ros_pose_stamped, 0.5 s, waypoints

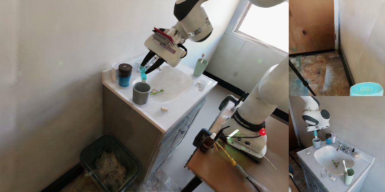R 466 249 201, 16 73 -66, 98 -22 0, 36. Camera 117 742 579, 41 -63 -66, -75 -65 15
pose: {position: {x: 0.4663, y: 0.2494, z: 0.2009}, orientation: {x: -0.710, y: -0.570, z: -0.323, w: 0.258}}
gripper: {position: 0.0360}

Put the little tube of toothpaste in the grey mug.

pose: {position: {x: 0.4661, y: 0.2484, z: 0.1494}, orientation: {x: -0.711, y: -0.570, z: -0.321, w: 0.258}}
gripper: {position: 0.0303}
